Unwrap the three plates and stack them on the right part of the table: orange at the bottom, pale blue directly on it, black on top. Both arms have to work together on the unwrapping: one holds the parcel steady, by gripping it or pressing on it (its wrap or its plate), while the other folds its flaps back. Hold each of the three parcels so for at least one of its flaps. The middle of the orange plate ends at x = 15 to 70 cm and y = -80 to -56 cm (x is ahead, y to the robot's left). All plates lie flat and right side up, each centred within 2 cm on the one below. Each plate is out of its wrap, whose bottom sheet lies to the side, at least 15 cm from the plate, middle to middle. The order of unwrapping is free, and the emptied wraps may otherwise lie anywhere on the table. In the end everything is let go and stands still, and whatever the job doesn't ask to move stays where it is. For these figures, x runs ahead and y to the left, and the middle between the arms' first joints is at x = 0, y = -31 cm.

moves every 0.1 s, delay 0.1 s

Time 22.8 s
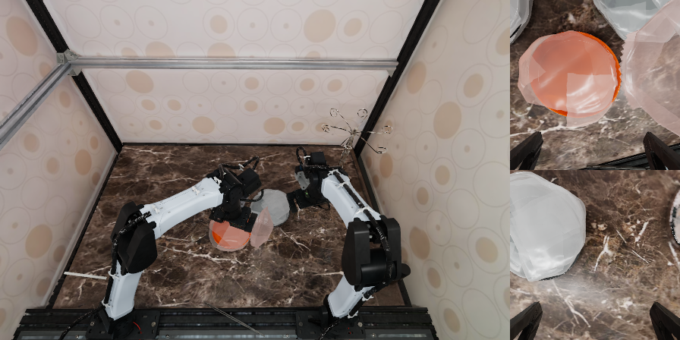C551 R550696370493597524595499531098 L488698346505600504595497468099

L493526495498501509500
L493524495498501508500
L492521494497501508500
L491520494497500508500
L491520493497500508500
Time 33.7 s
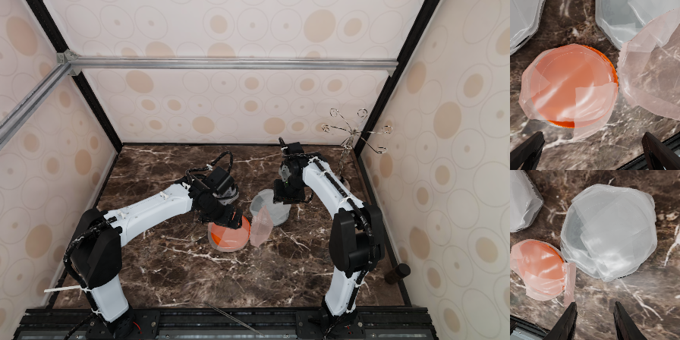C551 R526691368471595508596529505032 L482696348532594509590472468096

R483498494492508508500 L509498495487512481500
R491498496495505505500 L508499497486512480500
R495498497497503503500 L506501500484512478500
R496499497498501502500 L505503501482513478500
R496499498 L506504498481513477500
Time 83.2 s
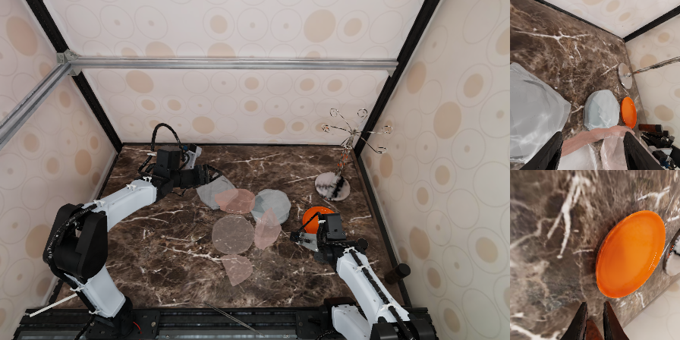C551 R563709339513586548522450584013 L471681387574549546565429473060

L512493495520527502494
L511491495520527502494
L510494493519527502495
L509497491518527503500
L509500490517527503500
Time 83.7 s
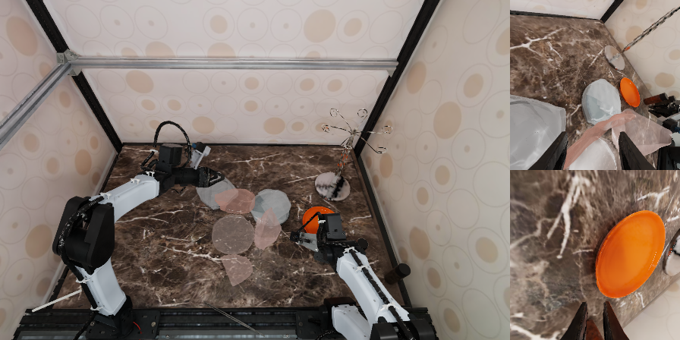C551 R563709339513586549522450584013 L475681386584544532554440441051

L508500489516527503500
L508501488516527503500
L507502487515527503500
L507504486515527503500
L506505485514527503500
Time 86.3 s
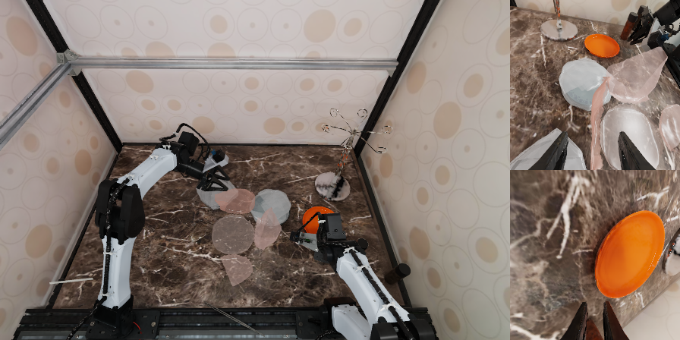C551 R563708339513586549522450583013 L481684380586549488497482402049

L516510497499500500491
L516509499500499500490
L513508502501499500490
L511508503501498500491
L510507504501498501494
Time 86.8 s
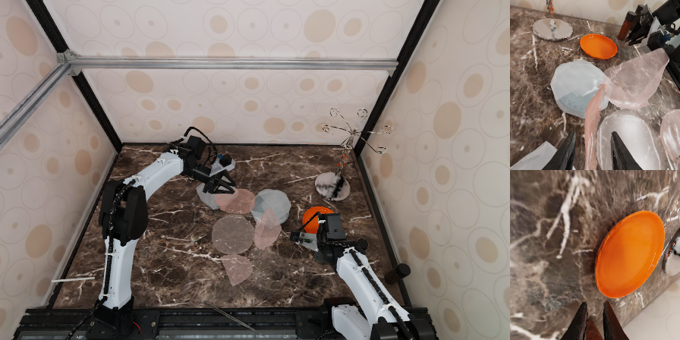C551 R563708339513586549522450583013 L488688378586548486495480402033

L507506504
L506506504501498501493
L506508504501498501495
L506510504
L505508504
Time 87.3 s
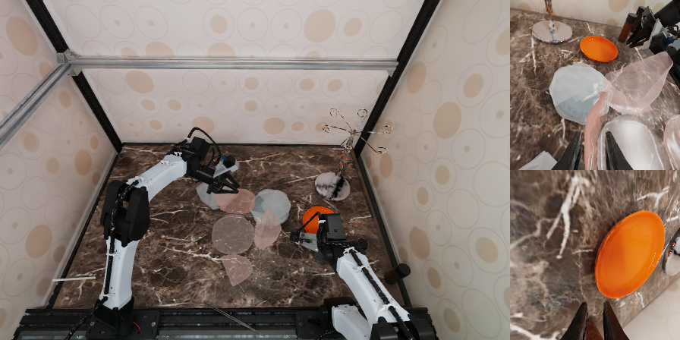C551 R563708339513586549522450583013 L491689378587548486495480402025

L504508504
L503509504501498502500
L502509504500498502495
L501508504500498502495
L500508504500498503490
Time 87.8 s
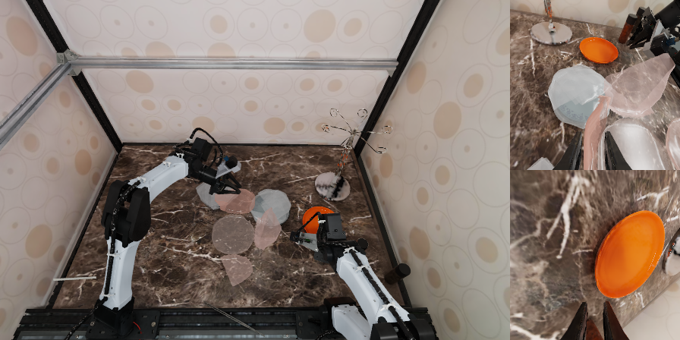C551 R563708339513586549522450583013 L492689377587547486495481402023

L500508504501498503490
L500508504501498502491
L499507504501498502493
L499506503500499502494
L499503502500499501495
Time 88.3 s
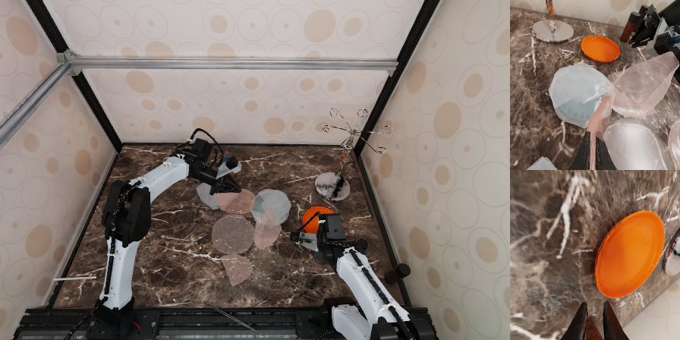C551 R563708339513586549522450583013 L492690378587548487496481402005

hold
hold
hold
L499500501501500501505
hold
hold
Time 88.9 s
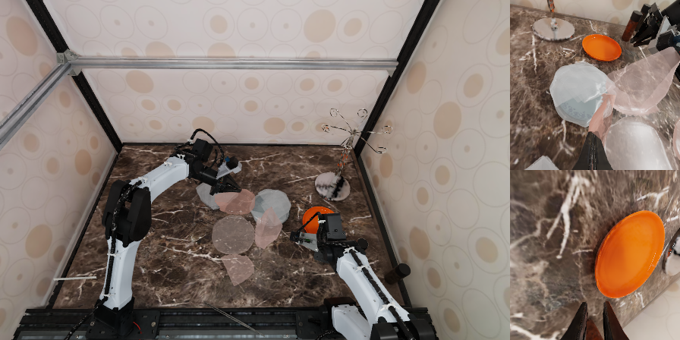C551 R563708339513586549522450583013 L492691378586549487497480402003

hold
L485498500
L470497499
L471497497
L461496497
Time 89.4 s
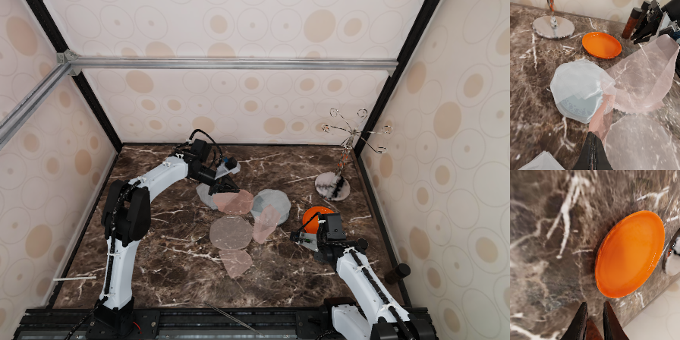C551 R563708339513586549522450583013 L489692379586550487497481402003

L458493494
L455491491
L467489490500502498500
L467488490500503497500
L465486490501503497500
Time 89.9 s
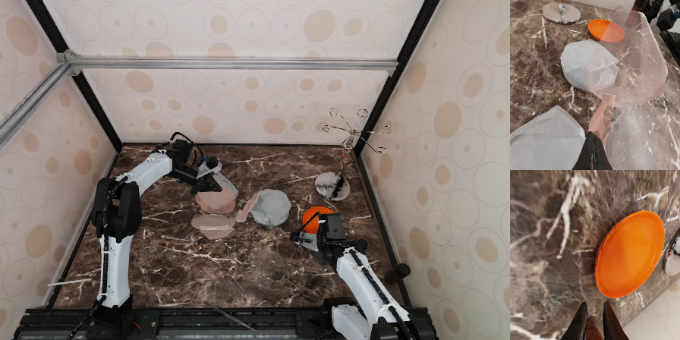C551 R563708339513586549522450583013 L473694380585552489499480402003

L459486492501503497500
L469485495501502497500
L468486497501499496500
L467491496499497497500
L461493497499495497500
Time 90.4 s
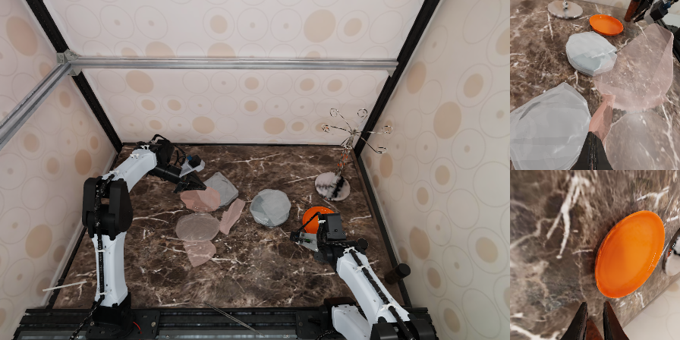C551 R563708339513586549522450583013 L459692381585552491500483401003

L469493496498496497500
L467493497498492497500
L467492497499490497500
L464491497499487497500
L458485502502483498500
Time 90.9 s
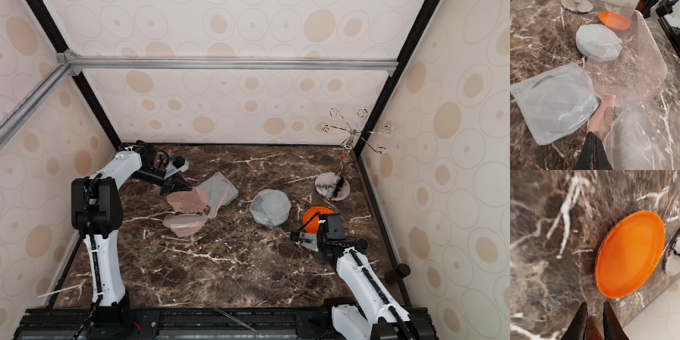C551 R563708339513586549522450583013 L446694381586550497509479403003

L454484506504480499500
L464485506504483499500
L465485506503481499500
L464485505503479499500
L473485503503484499500
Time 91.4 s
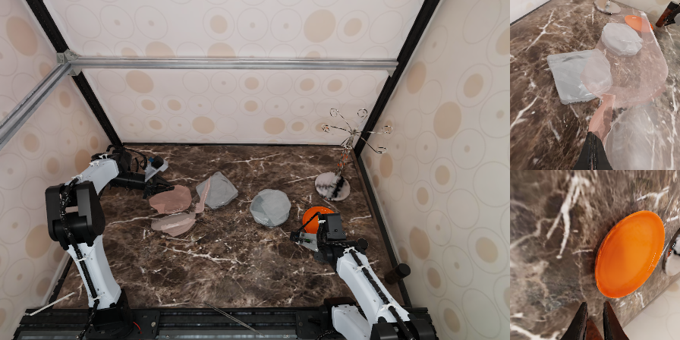C551 R563708339513586549522450583013 L429694382584551518532479407003

L467484505504481499500
L465484506504479499500
L460486501503476498500
L455484502504473499500
L457484502505473499500
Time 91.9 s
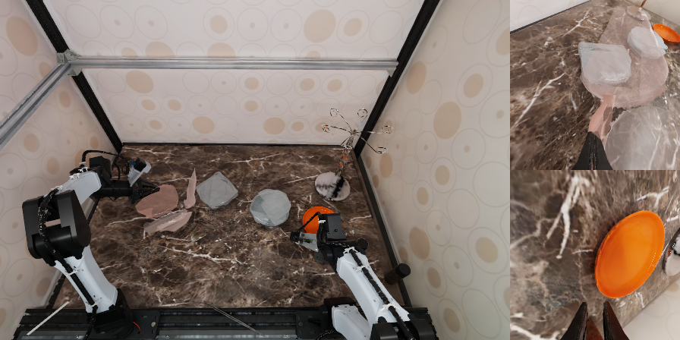C551 R563708339513586549522450583013 L413694380575551541558478422003

L460484502505473500500
L461484502505473500500
L460484502505473500500
L461484500505473500500
L461484499506472501500
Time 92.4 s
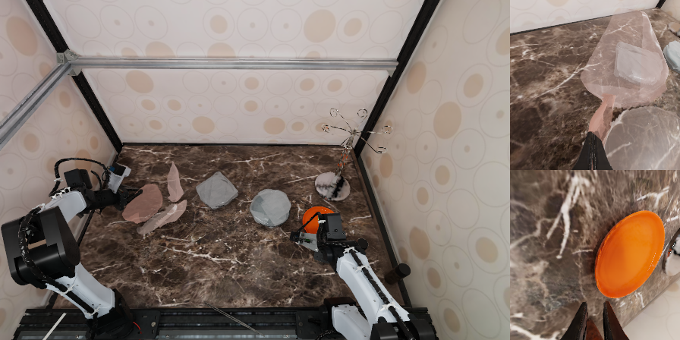C551 R563708339513586549522450583013 L400694378559552562579478443003

L463484498506472501500
L463483497506472502500
L464483498506472502500
L465483497506472502500
L466483496506471502500
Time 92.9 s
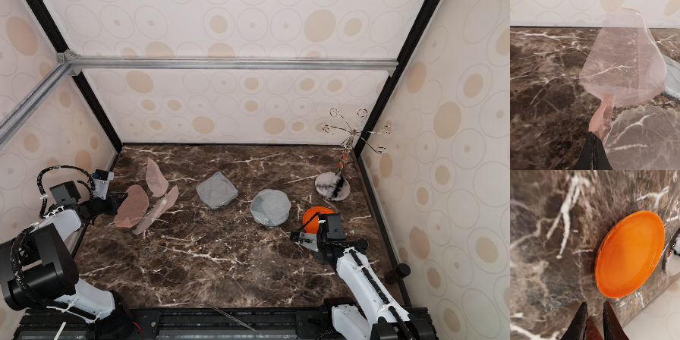C551 R563708339513586549522450583013 L389694374535553578594478473003

L466483496506471502500
L466483498506471502500
L467483500506472502500
L472483501506478502500
L478484504506483502500
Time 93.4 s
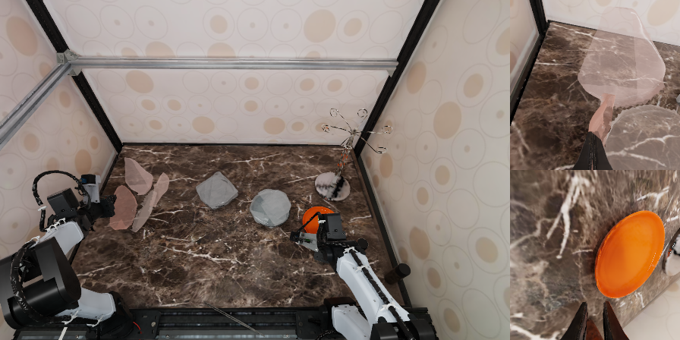C551 R563708339513586549522450583013 L379694372507554584598480505003

L482484507506488502500
L486485508506491502500
L487486509506493502500
L488487510506494502500
L489488511505494502500
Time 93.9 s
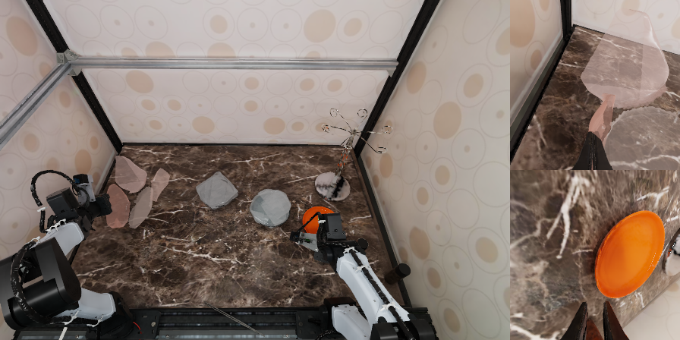C551 R563708339513586549522450583013 L373694372495554584596480519003

L491486511506495503500
L493484510506497503500
L494481509507498503500
L495481509507499503500
L496481509507499503500
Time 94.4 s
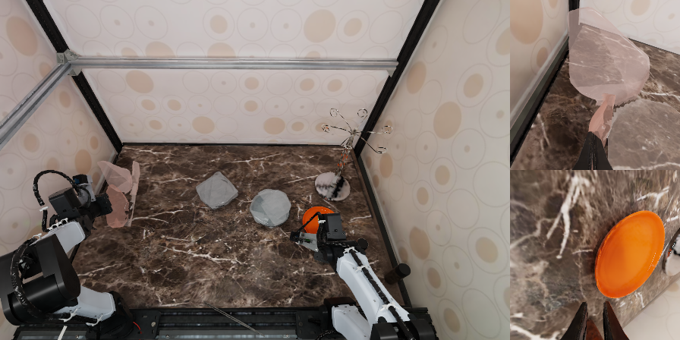C551 R563708339513586549522450583013 L371695373491554583595480523003

L496481508507500502500
L497483508506500502500
L498486506504500502500
L499491503503501501500
L501495501
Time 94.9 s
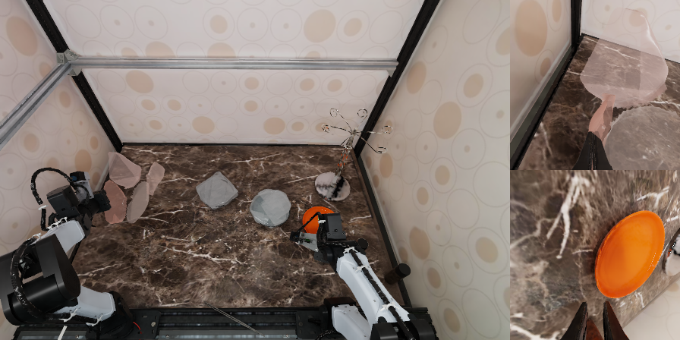C551 R563708339513586549522450583013 L370692375489550586596481523003

L501498499
L501500498
L502501498
L502501498
L502501498
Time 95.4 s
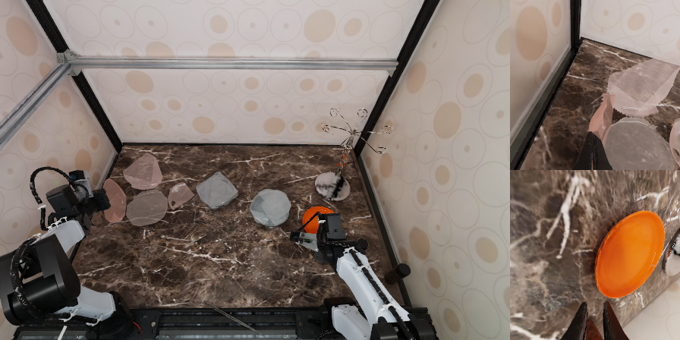C551 R563708339513586549522450583013 L370691376489549587596481522003

L501501498
L502502498
L501503498
L501503499
L501502499
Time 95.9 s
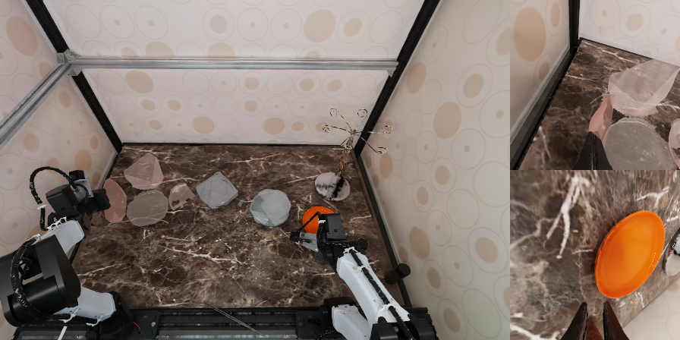C551 R563708339513586549522450583013 L371690375490549587596481521003

L501502499
hold
hold
hold
R497495498500507503540 L500501500500500500527
R494490496501513506540 L500501500500499500527
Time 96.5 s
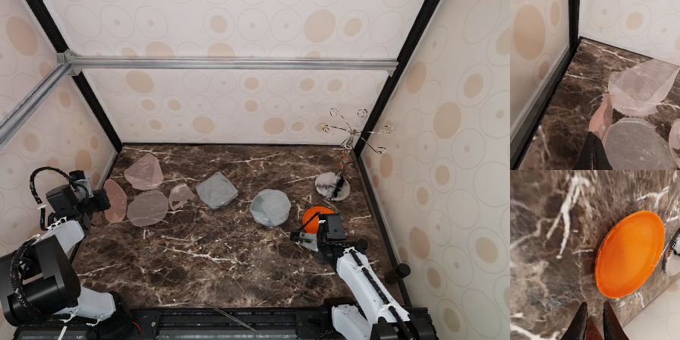C551 R563708339513586549522450583022 L371691375490549587596481522007

R492489497501520508540 L500500498500499500517
R493487500501525510540 L500499496
R493490503501529510534 L500496489
R494493504500530511515 L501494482
R493495506500531511500 L503492474
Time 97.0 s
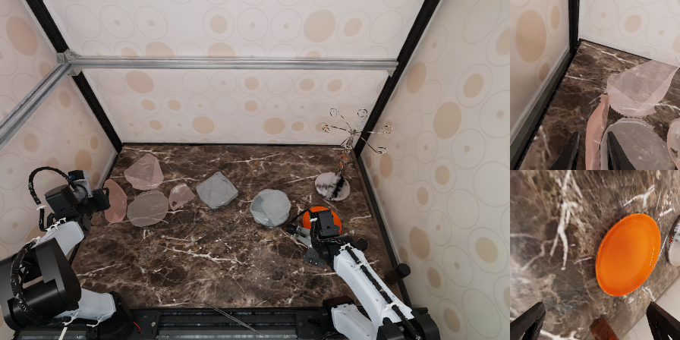C551 R559705339514587547543452577093 L371688374490548587596481521028

R493494509500531511500 L503490469
R492494513501531511500 L503496476497501499500
R491494515501531510500 L504504486496501499500
R491495517501531510500 L503512494496502498500
R490495519501531510500 L502512497496501498500
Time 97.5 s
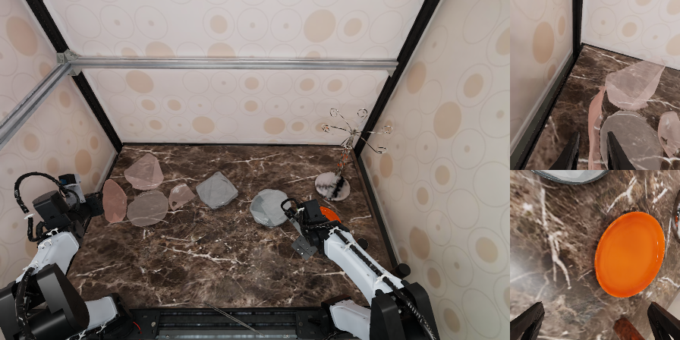C551 R554704344517590541570460559094 L372682366489546588596482522028

R490496521501531510500 L501510498497501498500
R489496523501530510500 L500509498
R489496525501530510500 L499508499
R488497527501530510500 L499506499
R487497529500529510500 L500505500
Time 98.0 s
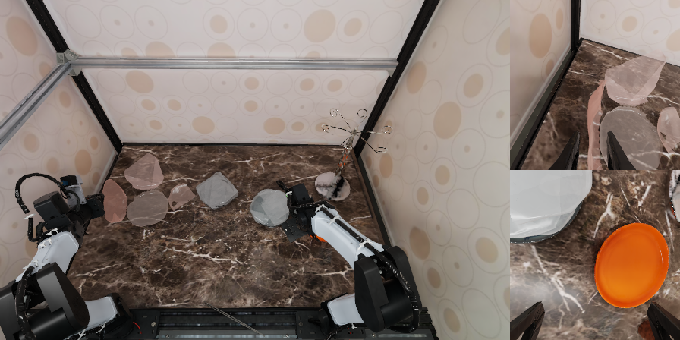C551 R549703354519592535590469531094 L372684366490549587596481521028

R486499529500529510500
R485499531500528510500
R484500531499528511500
R483501534499528511500
R483501535498528511500
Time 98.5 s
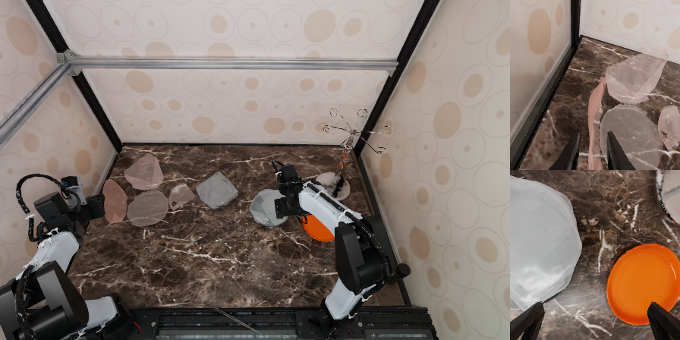C551 R544702368518593531598481500094 L372685366491550586596481522028

R490503521498521507500
R491503521497521507500
R491503523497522507500
R491503525497519506500
R492505524497518506500
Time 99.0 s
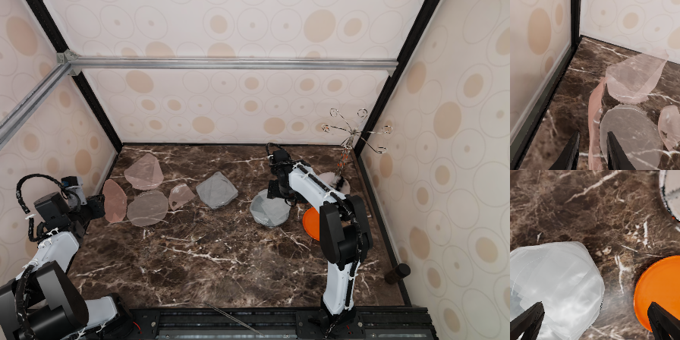C551 R537701383515595529596493474094 L372686366491550586596481522028

R494506519496517505500
R494505519496516505500
R496506517496514504500
R500507507496510502500
R502507505496509501500
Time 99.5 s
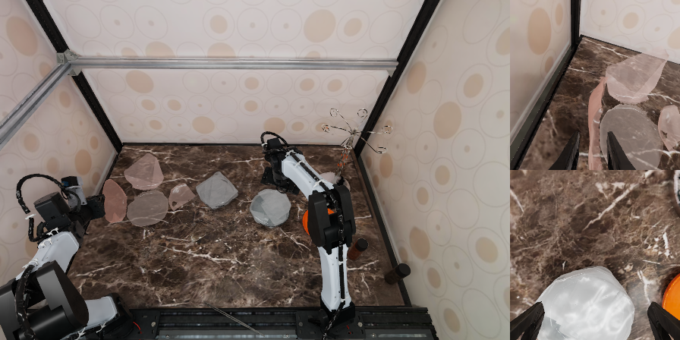C551 R533701391513596526592498461094 L372686366491550586596481522028

R503507505496508501500
R502506508497508501500
R502507508497508501500
R503508506496507501500
R504507506496507501500
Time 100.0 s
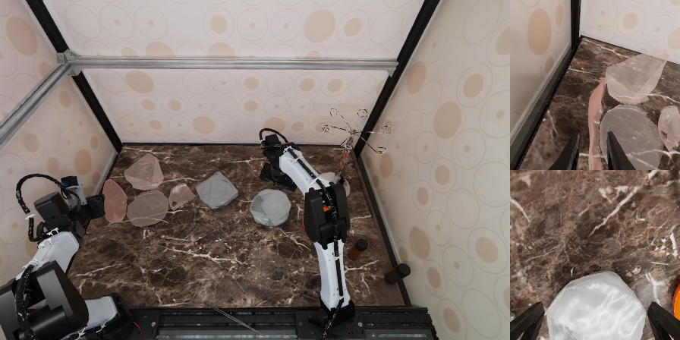C551 R531701395512596525589500455094 L372685366490549586596481521028

R504508506496507500500
R505508503496506500500
R505508501496505499500
R506508498496504499500
R506508499497503499500
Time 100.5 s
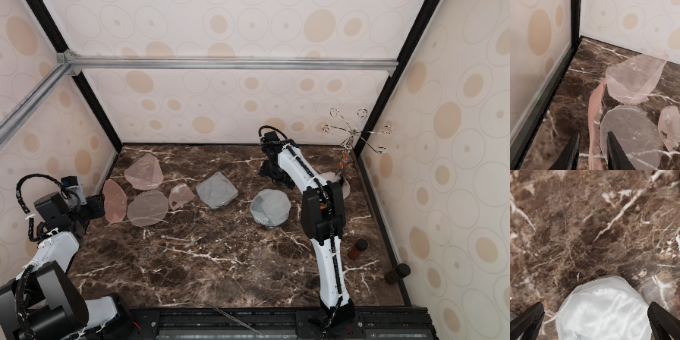C551 R530701397512596524588501452094 L372685366490549586596481521028

R506508499497503499500
R506508499497503499500
R505507499498503499500
R503505499
R502501500
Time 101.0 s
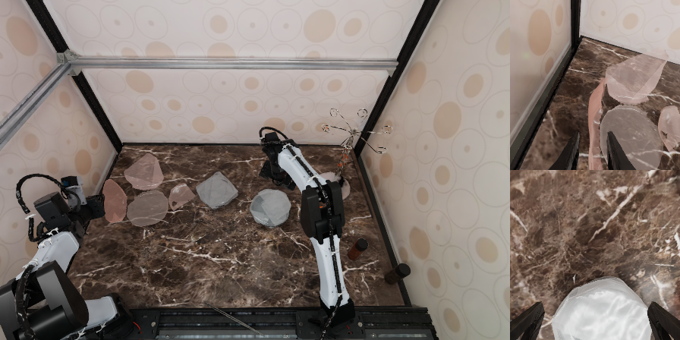C551 R531703397513597522586500450094 L372685366490549586596481521028

hold
hold
R502512498
R504525496
R504534495
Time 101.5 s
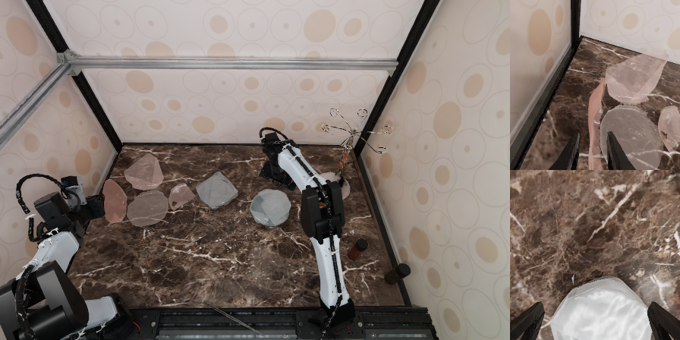C551 R532707395513597520586498449094 L372685366490549586596481521028

R502530500
R499518507504499501500
R497514507505499501500
R496511501
R496509495
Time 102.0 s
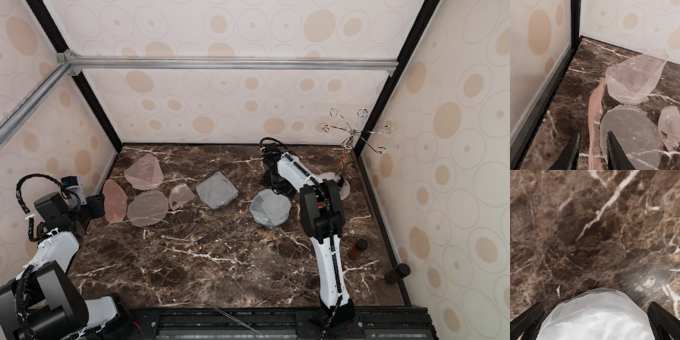C551 R533715394513597520586498449094 L372685366490549586596481521028

R493504492
R493501489
R490498485
R487495481
R485493478
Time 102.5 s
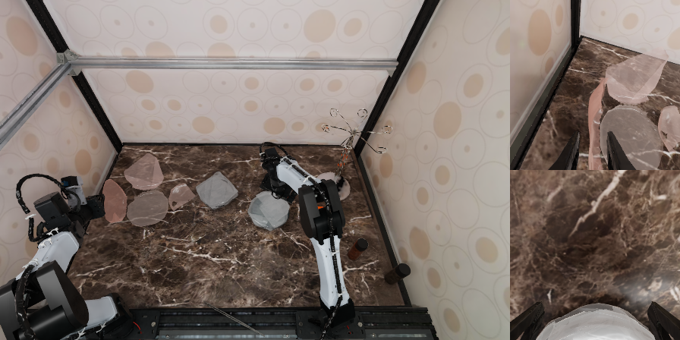C551 R532719392514597520586498448094 L372685366490549586596481521029

R484492478
R484490478
R484489478
R484489477503500501500
R484489477503500501500
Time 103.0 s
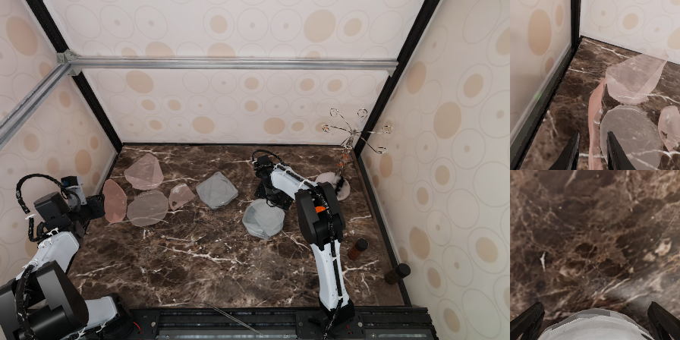C551 R526720383514597518586497449094 L372685366490549586596481521029

R484489476503500501500
R484489476503500501500
R484489475503500501500
R484489475503500501500
R485489475504500501500
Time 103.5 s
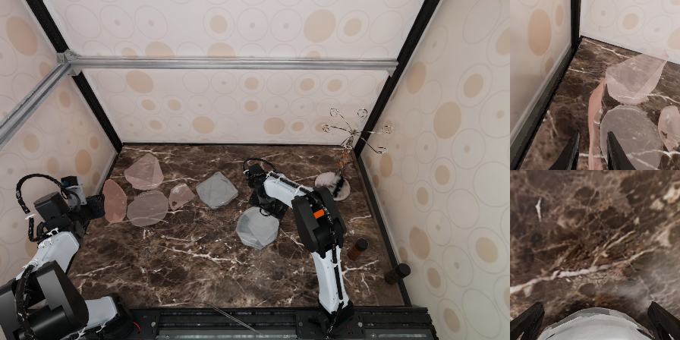C551 R521720374514597518586497450094 L372685366490549586596481521029

R485489475504500501500
R485490476504501501500
R485490477503501501500
R486491477503501501500
R487491477503501501500
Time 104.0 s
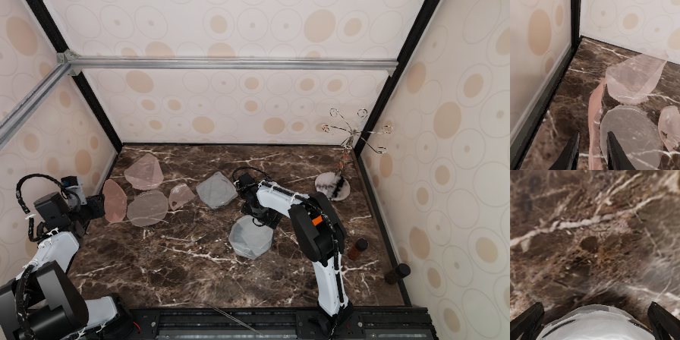C551 R514719364514597519586498450094 L372685366490549586596481521029

R489492477
R490492478
R491492479
R491492480
R492492482
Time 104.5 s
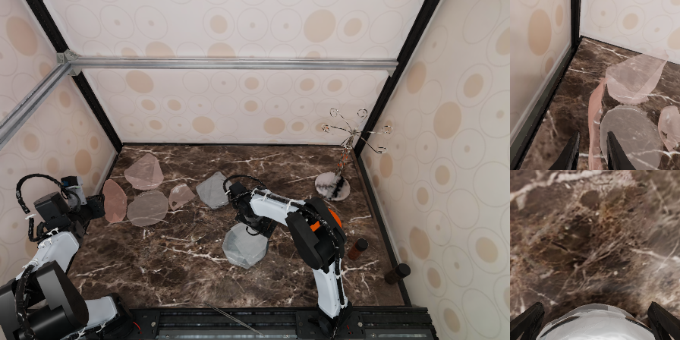C551 R510719357514597519586498449094 L372685366490549586596481521029

R494492484
R497492487
R499492490
R503488496
R506484501
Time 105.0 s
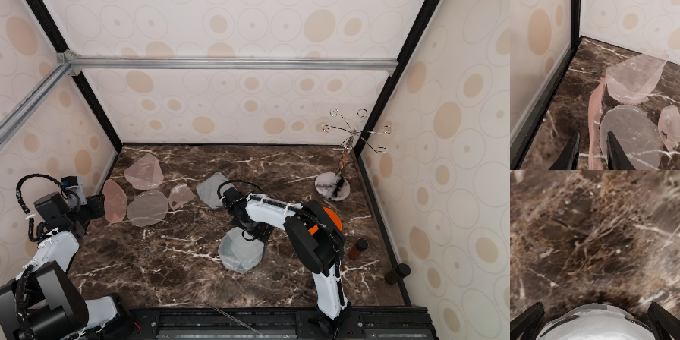C551 R507719353513597519586499448094 L372685366490549586596481521029

R507468502
R507452503
R504455503503498501500
R504466501502498501500
R506483496
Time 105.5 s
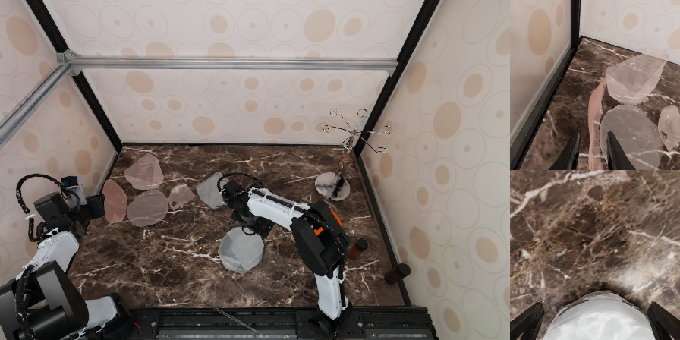C551 R507710355512597521585501448094 L372685366490549586596481521029

R506491495500497498500
R504491497501497499500
R503491499
R502491499
R502492499
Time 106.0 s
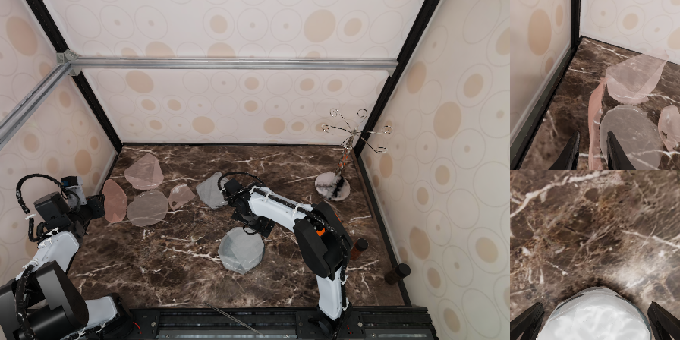C551 R508708354513597520586499449094 L372685366490549586596481521029

R502496500
hold
R502502499
R501503499
R501503499
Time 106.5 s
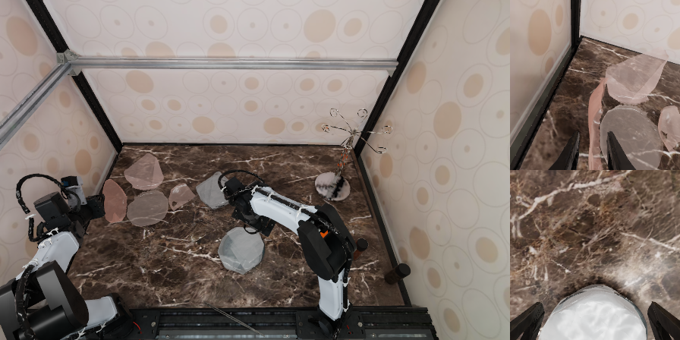C551 R508706354512597522587500450094 L372685366490549586596481521029

R500502499
hold
hold
R497493493503497499494 L510500490499500497540
R493485485507494498494 L520500479498500493540
R490483480511492498488 L531500471497501490540
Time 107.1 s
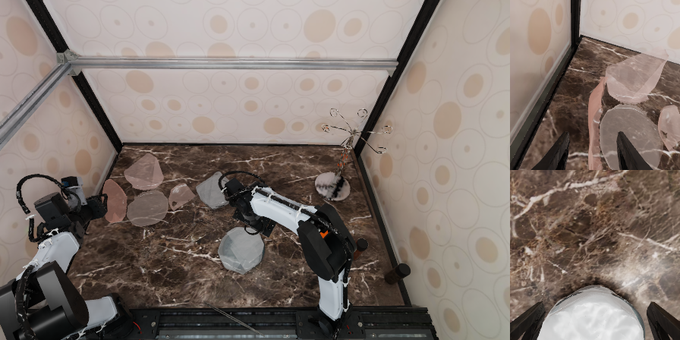C551 R509706353514597522587499451091 L373686364491550586596480522057

R486482478513490498488 L537499469496501487527
R487487482514491498488 L540503470495502485517
R488492485514492498488 L544508471494502483500
R488494485515493499488 L545510471493502482500
R487494485515493500488 L546510472493502482500
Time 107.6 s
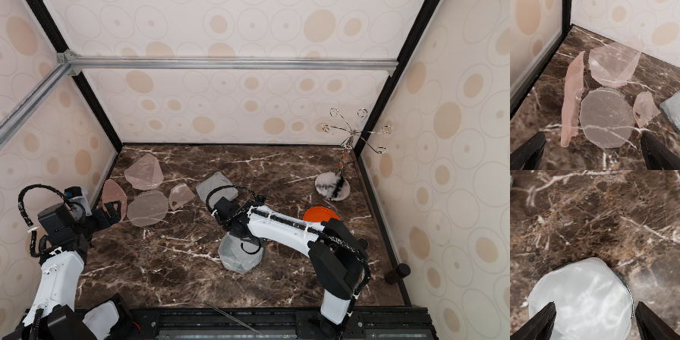C551 R505702343514592537594499466070 L385684354496551586593470522093

R486493485516493500488 L545509473492502482500
R485493486516493501488 L546510474492501481500
R485495486515494501488 L544510475491500482500
R485496486515494501488 L543511476491499482500
R485497486516494501488 L541511477490498482500
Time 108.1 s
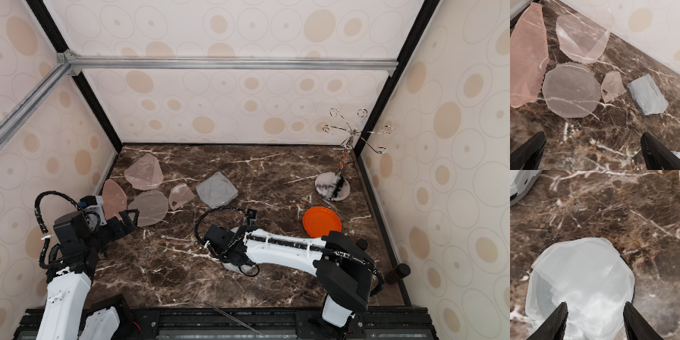C551 R501702334511585552598499480048 L404684346511554583587454518093

R486497485516493501488 L539511479490497482500
R485499485516493501488 L539511481490496483500
R485500485516493502488 L539511483491496483500
R484501485515494502488 L536510486491495484500
R487507488513495502488 L534509489491493484500
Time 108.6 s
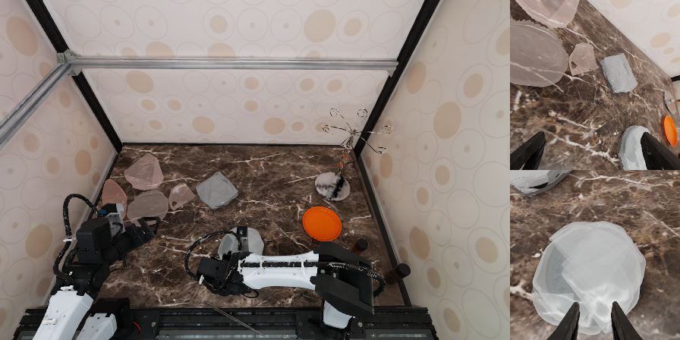C551 R496704324505574568600498496023 L426685339529556578576438516093

R488512491511496502488 L534506492492493484500
R491518493510497501490 L533504495493493485500
R492514496507499501494 L533503500494492485500
R492507499505501503500 L534501504495492485500
R494502502504502503500 L535499506496492484500
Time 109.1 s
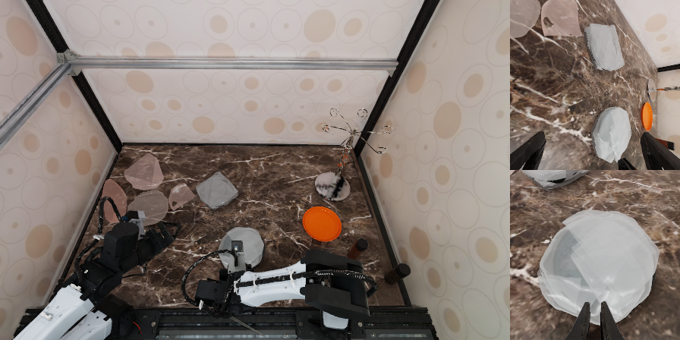C551 R493707320501567574600497502008 L443689335540559570566428524093

R496501502503502503500 L536497509498492484500
R496502501 L538495511499493483500
R497503500 L539494512499494483500
R498503500 L540493514499494483500
R498502500 L542492515499495483500
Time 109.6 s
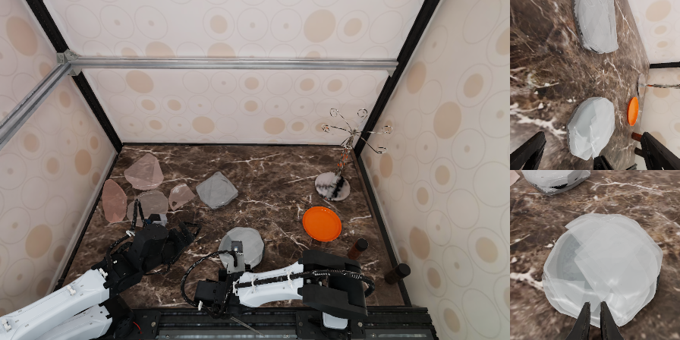C551 R493708321500566576600499500008 L458693335546559566555423531093

L543488516501496482500
L543485519502496482500
L540481520503496482500
L536478520503497484500
L531478518504497485500
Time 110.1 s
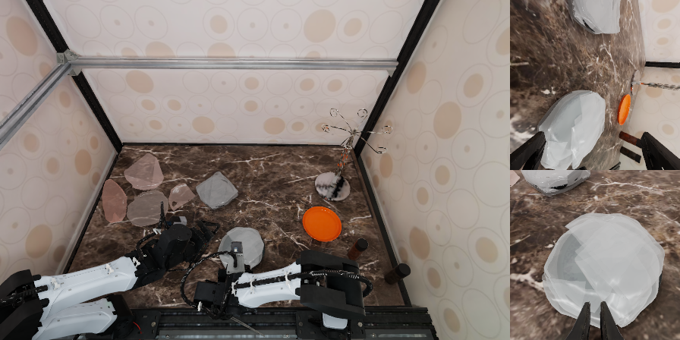C551 R493708321500565576600500500008 L473697339552556564543418537093

L524480514504498488500
L520484511503499490500
L517487510502499492500
L516488510502499493500
L516490508502500494500
